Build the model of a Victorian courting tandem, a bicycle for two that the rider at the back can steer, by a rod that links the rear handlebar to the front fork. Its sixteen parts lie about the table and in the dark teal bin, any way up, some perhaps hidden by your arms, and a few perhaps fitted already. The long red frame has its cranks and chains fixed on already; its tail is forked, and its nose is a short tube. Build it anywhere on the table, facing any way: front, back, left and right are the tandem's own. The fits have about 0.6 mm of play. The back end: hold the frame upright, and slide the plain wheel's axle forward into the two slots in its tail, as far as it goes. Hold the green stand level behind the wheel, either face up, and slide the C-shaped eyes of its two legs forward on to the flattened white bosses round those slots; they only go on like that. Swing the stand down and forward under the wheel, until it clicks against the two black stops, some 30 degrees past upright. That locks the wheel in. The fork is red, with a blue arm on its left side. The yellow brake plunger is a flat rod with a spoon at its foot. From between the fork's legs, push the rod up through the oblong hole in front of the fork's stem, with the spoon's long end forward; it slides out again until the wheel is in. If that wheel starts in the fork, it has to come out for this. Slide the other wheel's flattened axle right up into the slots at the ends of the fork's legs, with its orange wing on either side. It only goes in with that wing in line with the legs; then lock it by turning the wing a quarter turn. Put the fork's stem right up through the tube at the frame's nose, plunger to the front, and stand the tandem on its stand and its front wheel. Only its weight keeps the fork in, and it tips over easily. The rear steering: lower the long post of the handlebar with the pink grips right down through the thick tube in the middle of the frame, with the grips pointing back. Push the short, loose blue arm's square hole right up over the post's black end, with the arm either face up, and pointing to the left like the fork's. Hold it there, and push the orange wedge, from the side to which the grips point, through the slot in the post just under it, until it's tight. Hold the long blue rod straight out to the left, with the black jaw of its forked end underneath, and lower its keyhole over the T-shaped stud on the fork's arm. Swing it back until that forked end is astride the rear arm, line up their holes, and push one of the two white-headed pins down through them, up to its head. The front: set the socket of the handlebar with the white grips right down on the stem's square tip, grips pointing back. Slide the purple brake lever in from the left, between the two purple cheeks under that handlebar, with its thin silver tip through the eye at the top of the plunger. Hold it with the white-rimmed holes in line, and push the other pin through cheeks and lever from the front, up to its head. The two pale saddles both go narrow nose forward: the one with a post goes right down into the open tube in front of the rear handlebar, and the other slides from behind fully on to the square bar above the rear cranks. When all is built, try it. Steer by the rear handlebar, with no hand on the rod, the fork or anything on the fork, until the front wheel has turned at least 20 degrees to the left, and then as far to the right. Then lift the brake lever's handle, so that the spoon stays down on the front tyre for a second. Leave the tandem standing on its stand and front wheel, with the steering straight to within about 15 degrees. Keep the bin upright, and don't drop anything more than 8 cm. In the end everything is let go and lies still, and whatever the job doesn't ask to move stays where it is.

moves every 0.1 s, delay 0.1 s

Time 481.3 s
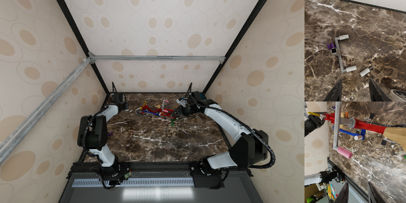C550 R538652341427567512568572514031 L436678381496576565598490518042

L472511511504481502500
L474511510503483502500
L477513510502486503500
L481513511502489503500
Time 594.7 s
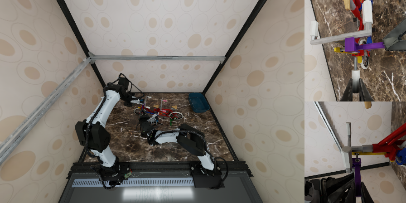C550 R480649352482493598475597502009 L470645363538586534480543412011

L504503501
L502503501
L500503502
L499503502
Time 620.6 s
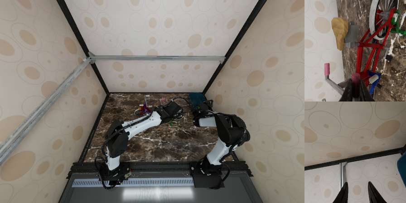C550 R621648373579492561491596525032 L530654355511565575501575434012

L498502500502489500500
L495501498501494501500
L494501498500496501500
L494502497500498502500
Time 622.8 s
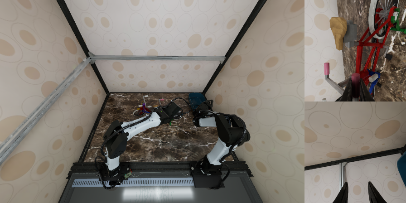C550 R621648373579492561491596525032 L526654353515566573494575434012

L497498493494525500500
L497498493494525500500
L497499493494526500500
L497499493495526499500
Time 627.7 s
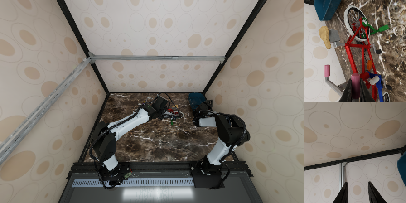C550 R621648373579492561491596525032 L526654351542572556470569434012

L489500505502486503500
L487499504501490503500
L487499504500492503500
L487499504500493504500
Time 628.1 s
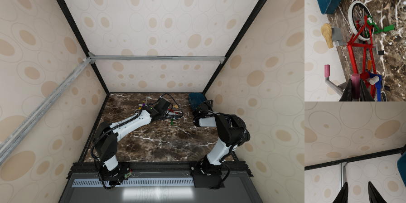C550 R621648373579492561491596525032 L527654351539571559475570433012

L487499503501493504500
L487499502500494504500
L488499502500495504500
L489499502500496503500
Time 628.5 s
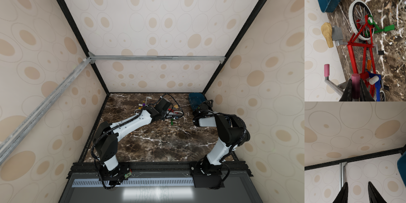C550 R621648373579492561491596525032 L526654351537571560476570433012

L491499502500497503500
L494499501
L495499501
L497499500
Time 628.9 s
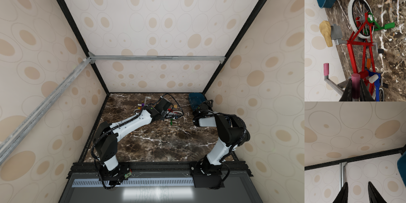C550 R621648373579492561491596525032 L524654351533572561476569432012

hold
hold
hold
L500499500500501499505
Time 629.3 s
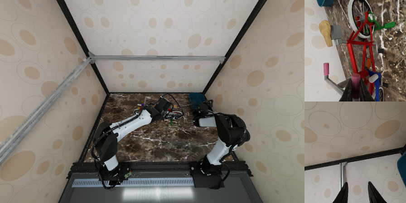C550 R621648373579492561491596525032 L524654351533572561476569432012

L500499500500501499505
hold
L505497499
L506496498501502498500
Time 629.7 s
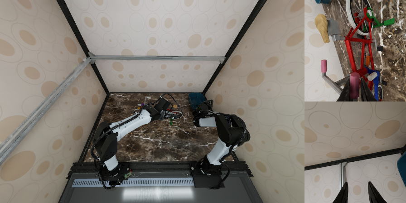C550 R621648373579492561491596525032 L522655352531573561476568431016

L506496498501502498500
L505496499
L504496500
L503496500502501498519
L503497500502501498519
L504495501502501498511
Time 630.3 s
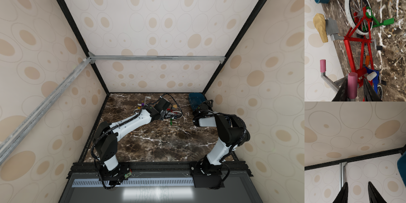C550 R621648373579492561491596525032 L522656352530574560475567430029

L505491502503501497500
L505490502502500497500
L504491501502500497500
L502490499
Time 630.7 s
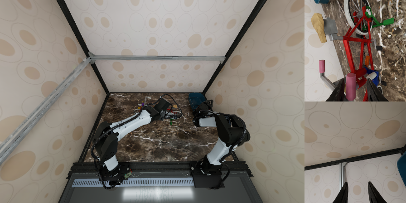C550 R621648373579492561491596525032 L522656352531573561475568431035

L500489496
L498488494
L497489492
L495491490
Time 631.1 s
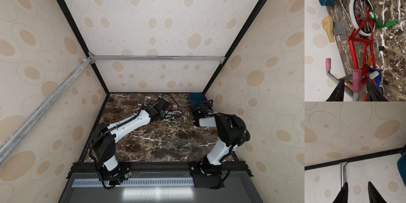C550 R621648373579492561491596525032 L523652351533571562477570433035

L493494489
L491495488497499502500
L490496488497498503500
L491500491497498503500
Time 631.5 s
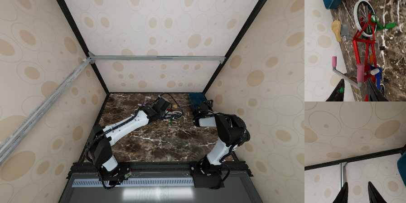C550 R621648373579492561491596525032 L522647349535569563477572434035

L493503494497498503500
L493505497497498503500
L494506498497497503500
L494505498497497502500
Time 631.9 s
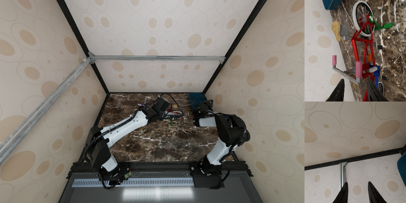C550 R621648373579492561491596525032 L522647347535570562476571434035

L494505499498497502500
L496503499498498502500
L497502500
hold
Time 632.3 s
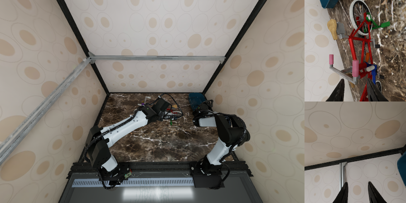C550 R621648373579492561491596525032 L521648346534572561476569432035

hold
hold
hold
hold
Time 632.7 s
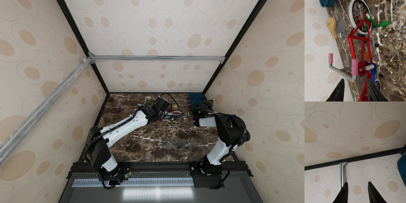C550 R621648373579492561491596525032 L520647346533572561476569432035

hold
L501502501
L501502501
hold
L501502501
L501496503499499497500
L500490505498497495500
L500483508496495491500
L499480510494493489500
L497477510492492487486
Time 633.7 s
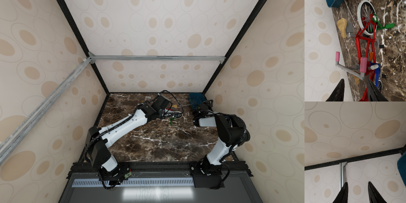C550 R621648373579492561491596525032 L521642348535569563483571432035

L497476509490492485486
L496474507488491483491
L494472507487490481500
L493475506486490479500
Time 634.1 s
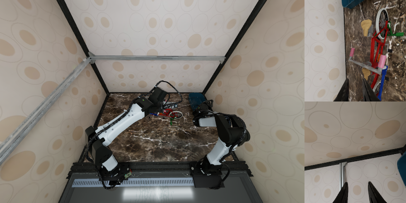C550 R621648373579492561491596525032 L519630353539566564502569428021

L492479505485490478500
L491485504484491478500
L492487503484491477500
L492488502485491477500
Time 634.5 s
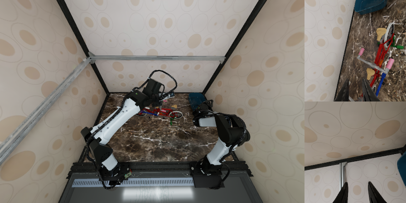C550 R621648373579492561491596525032 L515621357545563563525559423021

L492488502486492476500
L492486501487492475500
L491482501488492474500
L490480500489492473500
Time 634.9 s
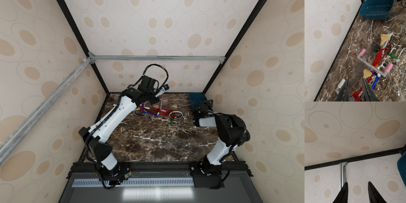C550 R621648373579492561491596525032 L511619360550562560548538421021

L490480499490493472500
L490483499491493472500
L490485499491494471500
L490485499491494471500
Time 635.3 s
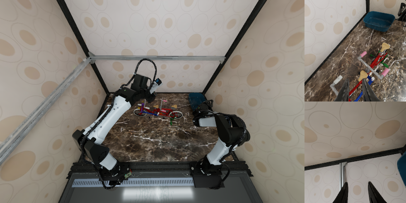C550 R621648373579492561491596525032 L506617361556558560562519424021

L490483500492495471500
L490483499492496471500
L489483497492496471500
L488485495492497471500
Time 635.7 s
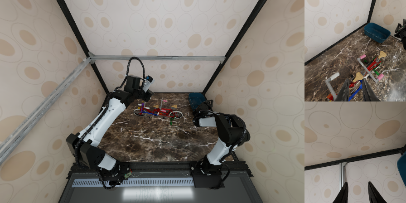C550 R621648373579492561491596525032 L500617363562550560572494431021

L488486494492498471500
L488487493492498471500
L488488493493499472500
L487490491493500472500
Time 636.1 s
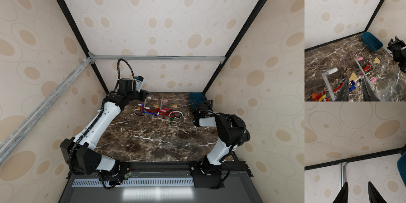C550 R621648373579492561491596525032 L494617363568542561573467441021

L486492491493501472500
L485495489492501472500
L486498488492502472500
L485503486492503473500
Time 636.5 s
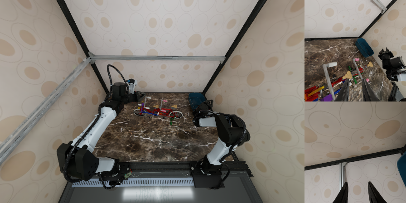C550 R621648373579492561491596525032 L486621362573531561564439454021

L485507485493504473500
L485513483494505475500
L487517481494506477500
L492510482498506482500
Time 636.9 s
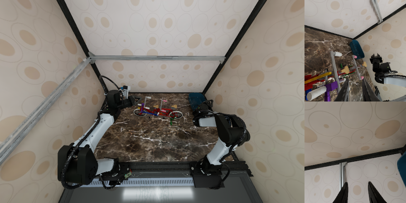C550 R621648373579492561491596525032 L479631360577522560548419467021

L494510481500507485500
L494513479501507486500
L494515479501506489500
L494520476500506490500
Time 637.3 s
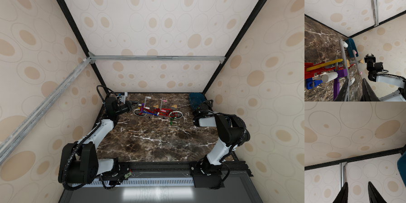C550 R621648373579492561491596525032 L476638357580515558537411472021

L495520475501506491500
L497516478502506492500
L498515478502506493500
L499512480502506494500
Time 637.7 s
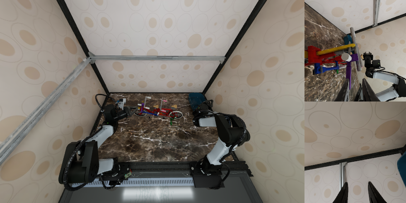C550 R621648373579492561491596525032 L473645351582510557528407476021

L498514479501505495500
L499510483502504497500
L503508485502504498500
L505508487502504498500
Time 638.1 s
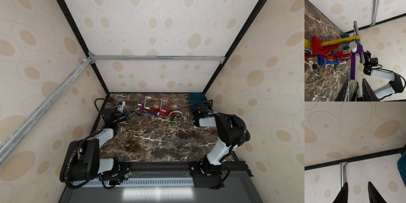C550 R621648373579492561491596525032 L472649348583507556523405477021

L505511487501504498500
L507510490500504499500
L509507493501504499500
L511504495502504500500
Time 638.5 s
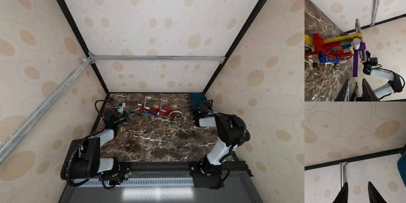C550 R621648373579492561491596525032 L473650347583506555521405478021

L512504497502503500500
L509503498502502500500
L505501498503501501500
L502500498503501501500
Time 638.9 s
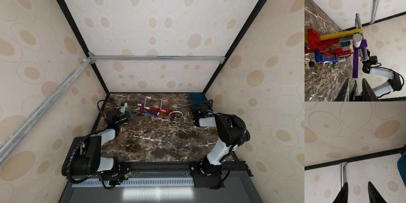C550 R621648373579492561491596525032 L475651347585506553520404478021

L502500497503501501500
L502500497503501501500
L502500497503501501500
L502500497503501501500
L501500497503501501500
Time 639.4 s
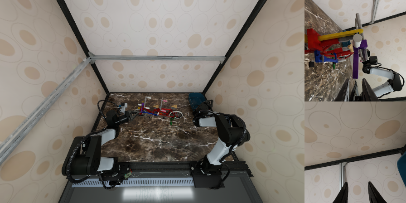C550 R621648373579492561491596525032 L476651347585505553520405478021

L501501498
L501502498
L500503498
L500504498
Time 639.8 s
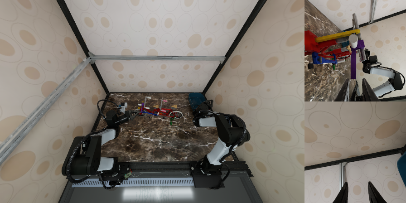C550 R621648373579492561491596525032 L476650347585504553521405475021

L500503498
L500502499
hold
hold
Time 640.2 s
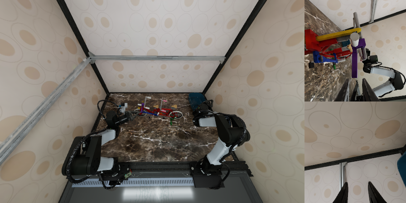C550 R621648373579492561491596525032 L476651346585505553521405475021

L504501501
L507502502501501499500
L510502504
L510501505502500498500
L506497505502498498500
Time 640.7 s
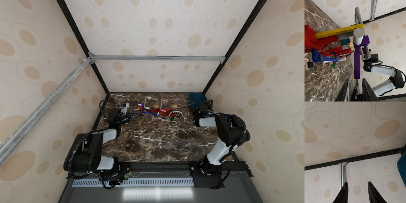C550 R621648373579492561491596525032 L479653346586505550520405474021

L505495507502497498500
L504495508501497498500
L504497508
L504497509
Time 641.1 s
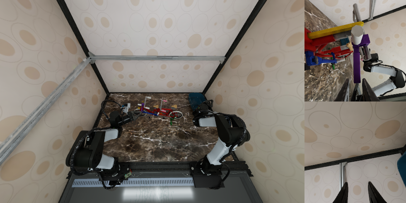C550 R621648373579492561491596525032 L481654347586503550519406473021

L505494510
L505493510
L503492510501497499500
L500492510501497499500
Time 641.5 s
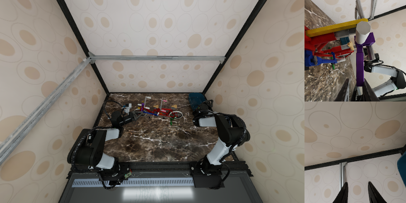C550 R621648373579492561491596525032 L483654347587504550519405474021

L499492509501497499500
L499492509
L499492508
L499493507
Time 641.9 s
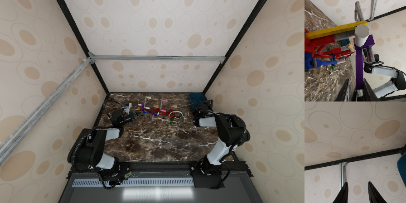C550 R621648373579492561491596525032 L483653348586503551519406473021

L500497504
hold
hold
hold
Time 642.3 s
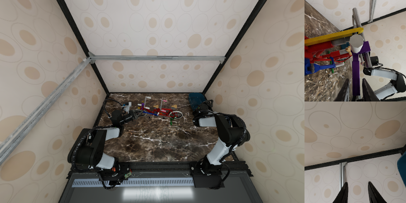C550 R621648373579492561491596525032 L483652350585502552519406473021

hold
L500497499496501501500
L499494498493502502500
L499491497490502503500
L499489494489503503500
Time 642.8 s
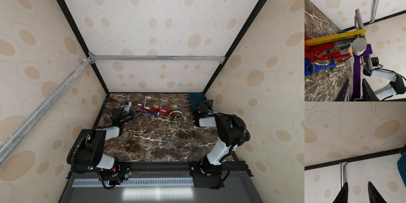C550 R621648373579492561491596525032 L483651351585505552519405477021

L501493493484502503500
L502497493479500503500
L502500493480499503500
L501501493482498502500
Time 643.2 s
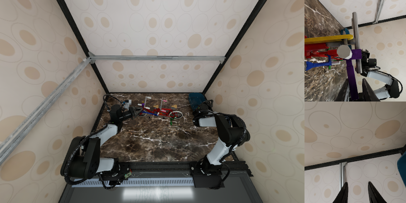C550 R621648373579492561491596525032 L483647351585513551521403489021

L500502494484498502500
L500501495484498502500
L500497495486498501500
L501495495487498501500
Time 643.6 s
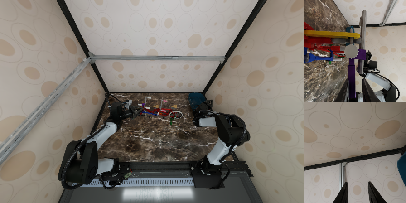C550 R621648373579492561491596525032 L483647351584522550523403505021

L500496494487497501500
L500495495487497501500
L500496495491498501500
L499497494494499500500
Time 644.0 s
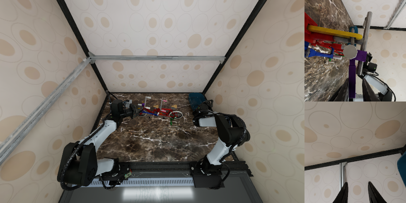C550 R621648373579492561491596525032 L484646351582530550524405518021

L499498494496500500500
L499497494
L500495495
L500494495
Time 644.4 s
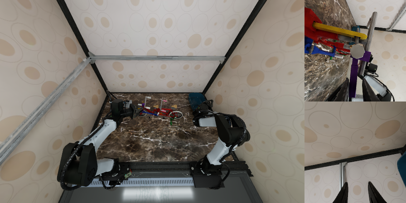C550 R621648373579492561491596525032 L483647351581532549524405522021

L500493496
L500494497
L500497499
hold
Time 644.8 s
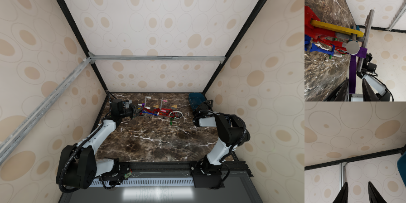C550 R621648373579492561491596525032 L483645350581532549524405521021

hold
hold
hold
hold
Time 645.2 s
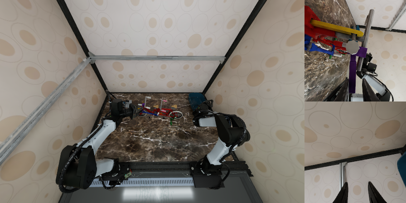C550 R621648373579492561491596525032 L483645350581532549524405521021

hold
hold
hold
hold
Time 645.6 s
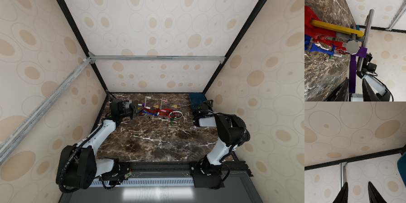C550 R621648373579492561491596525032 L483645350581532549524405521021

hold
hold
hold
hold
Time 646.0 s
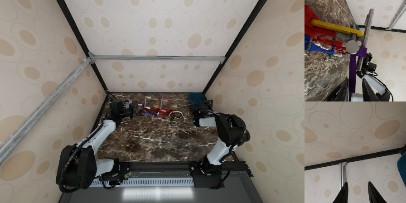C550 R621648373579492561491596525032 L483645350582531549524405521021

hold
hold
hold
L501502499507500501500
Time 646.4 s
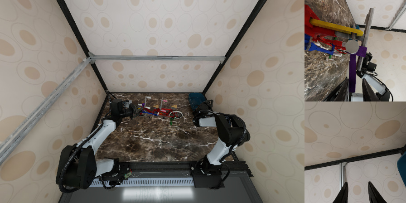C550 R621648373579492561491596525032 L484645350582531548524405521021

L501505499513500501500
L501508498519500501500
L501508497522500502500
L500504500526501501500
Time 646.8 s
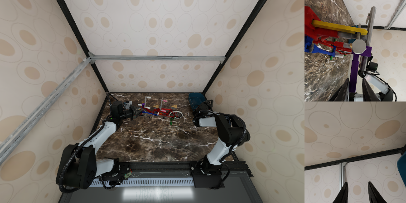C550 R621648373579492561491596525032 L484648349582528550524404514021

L498502503528502501500
L497505504529503500500
L496509504528505500500
L492504501522503500500
